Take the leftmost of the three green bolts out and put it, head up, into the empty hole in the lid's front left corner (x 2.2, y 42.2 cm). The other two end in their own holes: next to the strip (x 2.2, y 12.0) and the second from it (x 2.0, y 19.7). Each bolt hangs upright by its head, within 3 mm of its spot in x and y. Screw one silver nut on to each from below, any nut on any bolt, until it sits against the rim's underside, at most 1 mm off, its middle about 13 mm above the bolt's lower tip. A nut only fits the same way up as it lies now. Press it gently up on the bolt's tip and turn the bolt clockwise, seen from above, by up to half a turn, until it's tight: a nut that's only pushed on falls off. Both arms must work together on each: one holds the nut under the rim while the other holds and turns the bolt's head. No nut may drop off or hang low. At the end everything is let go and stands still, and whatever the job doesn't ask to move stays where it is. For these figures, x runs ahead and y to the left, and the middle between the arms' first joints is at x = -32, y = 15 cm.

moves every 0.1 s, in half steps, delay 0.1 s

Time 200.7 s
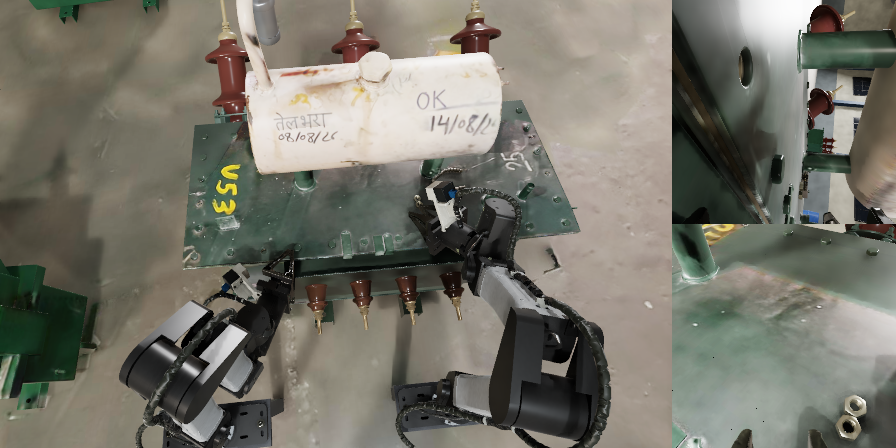C568 R539691338442540570580512559028 L471696313528525593508403523075

R506512513504490507500 L496526496487498504500
R509520513502492509500 L496526496488498505500
R508520512500492508500 L496526496488498505500
R502514511501492507500 L496526496487498504500
R498508510501492507500 L496526496487498504500
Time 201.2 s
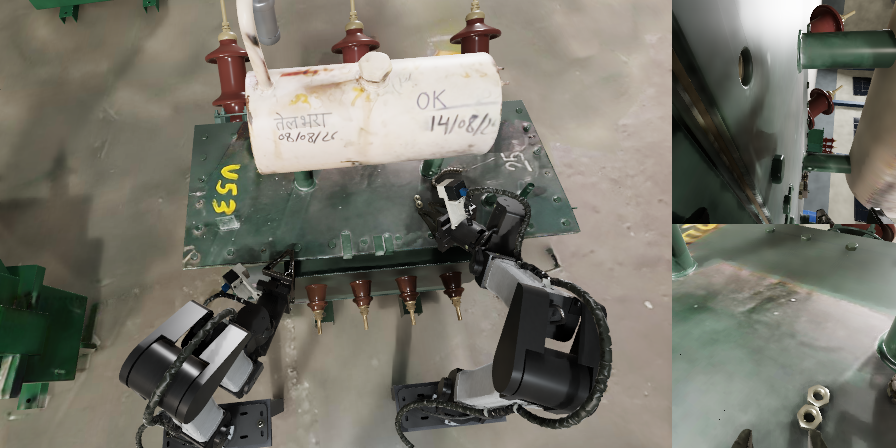C568 R545694341442539572581512558028 L471696313528525593508403523075

R495508507501492507500 L495526494488498505500
R497512506501492507500 L496526496488498505500
R498514504500492508500 L496526496487498504500
R497514506500492508500 L496526496487498504500
R491510502498492507500 L495526494487498504500
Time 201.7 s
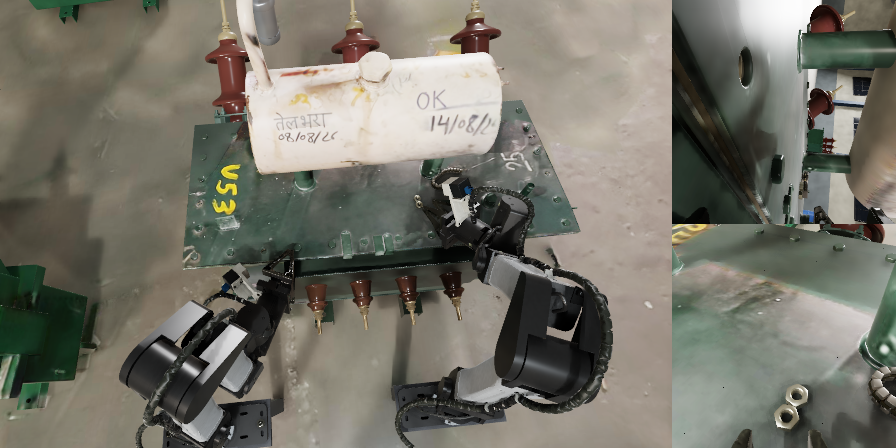C568 R547696343443538573581512557028 L471696313528525593508403523075

R486506499500490506500 L495526494488498505500
R486504497498490507500 L496526496488498505500
R485504495498490507500 L495526494487498504500
R485504495498490507500 L496526496487498504500
R485506495498490507500 L496526496488498505500
R485506495498490507500 L496526496488498505500
R485506495498490507500 L495526494487498504500
R485506495498492507500 L496526496488498505500
R485506495498492507500 L496526496488498505500
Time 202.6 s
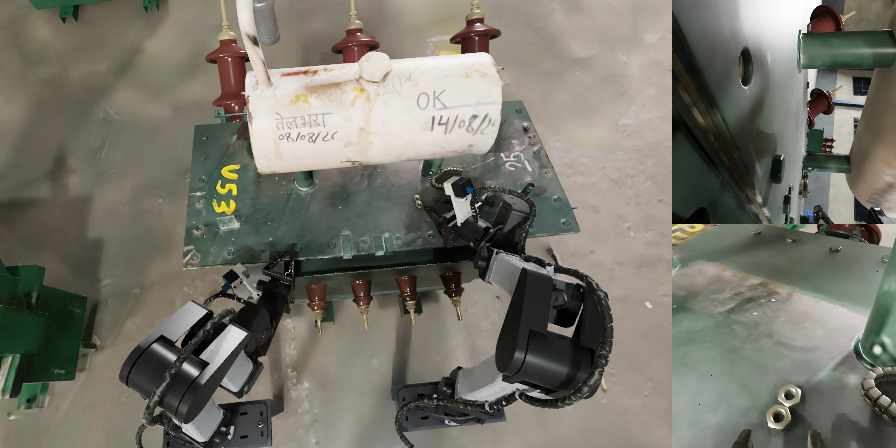C568 R548696344443537573581511558028 L471696313528525593508403523075

R486506497497492506500 L495526494487498504500
R486506497497494506500 L496526496487498504500
R487508495497494506500 L496526496488498505500
R487510495495494507500 L496526496488498505500
R487510495495494507500 L496526496487498504500
R487510495495494507500 L496526496487498504500
R487508495497494506500 L495526494487498504500
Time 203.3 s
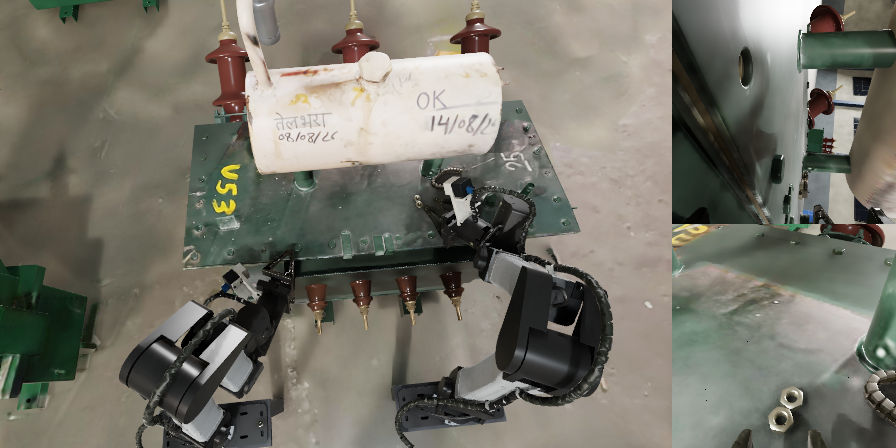C568 R548696344442536573580512558028 L471696313528525593508403523075

R487506495497494506500 L495526494487498504500
R487506495497494506500 L496526496488498505500
R487506495497494506500 L496526496488498505500
R487506495497494506500 L496526496488498505500
R487506495497494506500 L495526494488498505500
R489506497496496504500 L496526496487498504500
R493504498 L496526496488498505500
R496502498 L496524496490498504500
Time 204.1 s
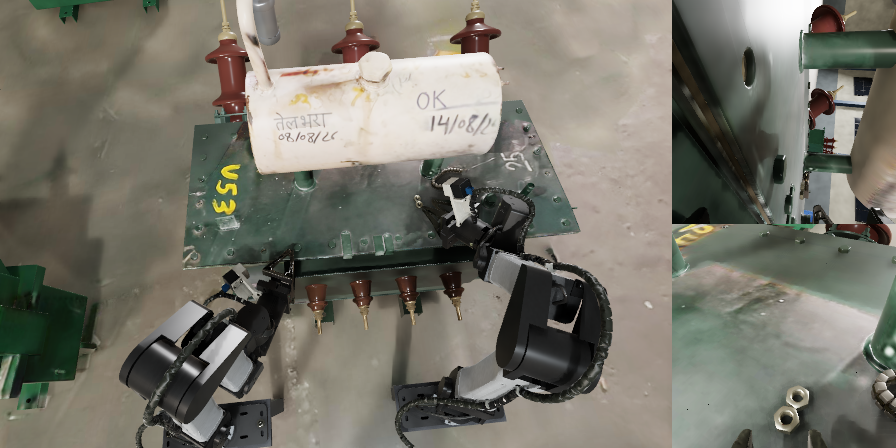C568 R547696344440536572579513559028 L471696313528525593508403524075

R496502498 L496522496490498504500
R497504497 L496522496490498504500
R497504497 L496522496490498504500
R497504497 L496522496490498504500
R497504497 L496522496490498504500
R497504497 L496520496491498502500
R497504497 L497514497493498501500
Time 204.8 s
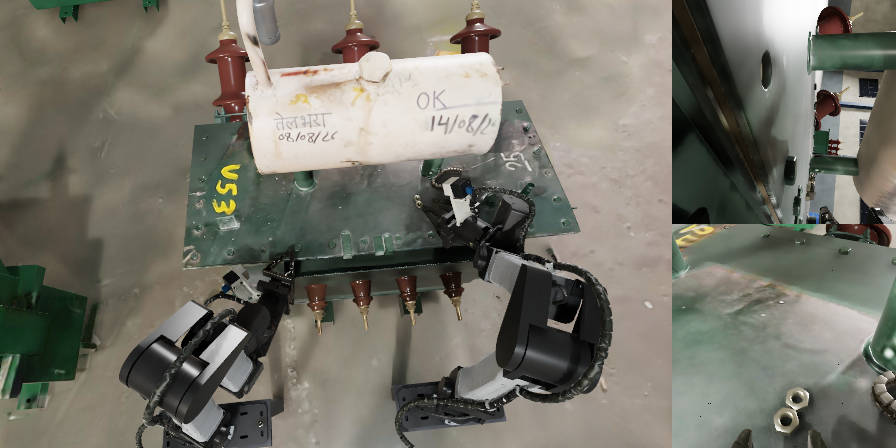C568 R547696344440536572579513560028 L471698313527528592509404526075

R497504497 L499506499
L500504500
hold
hold
hold
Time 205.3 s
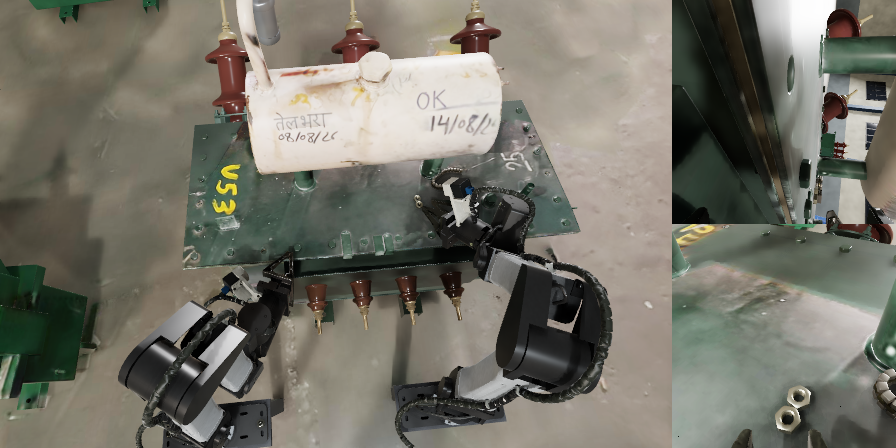C568 R547696343440536571579514560028 L470700312526531592510405529075

hold
hold
hold
hold
hold
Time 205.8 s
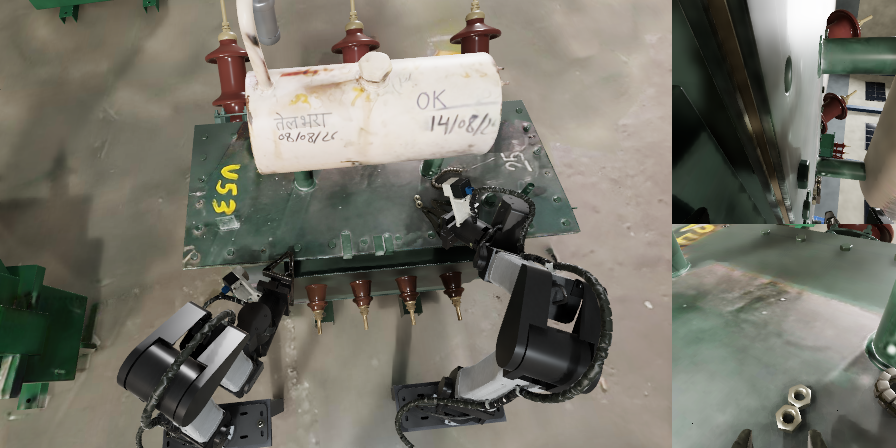C568 R547696343440536571579514560028 L470699312526530592509405529075

hold
R496504504500500497500
R494508508499502493500
R494512511499506487500
R498514515499508484500
R502514517499510482500
R506516519501512480500
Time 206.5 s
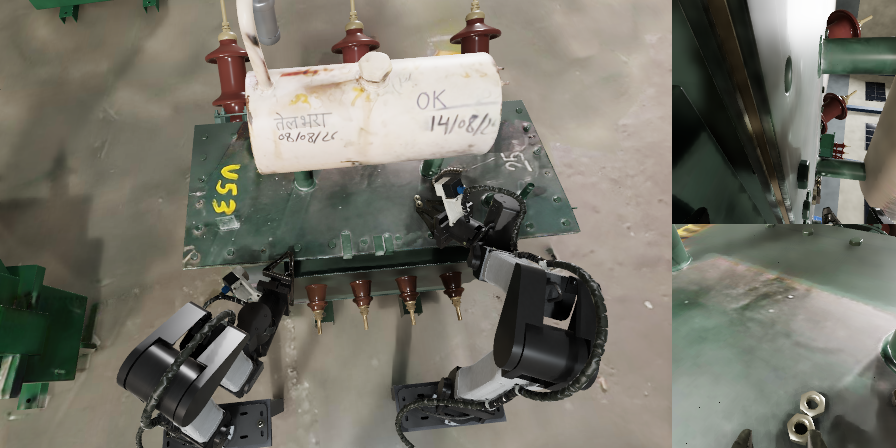C568 R544698344440539570579513560028 L470699313526530592509405529075

R509512516501512483500
R509512516499512484500
R509512516499514484500
R508512517498514483500
R508510515498514486500
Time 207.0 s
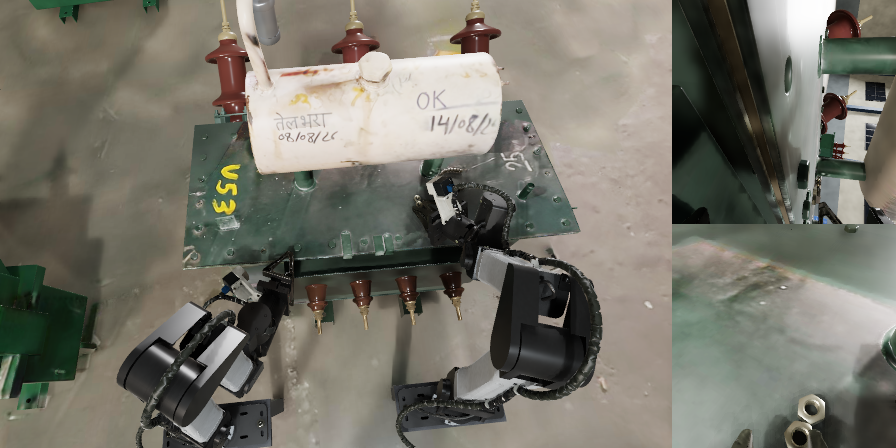C568 R542700345446545571582507557028 L470699313526530592509405529075

R511512515498514486500
R511514515496516484500
R511510512496514487500
R512516508495516486500
R517522504492516485500
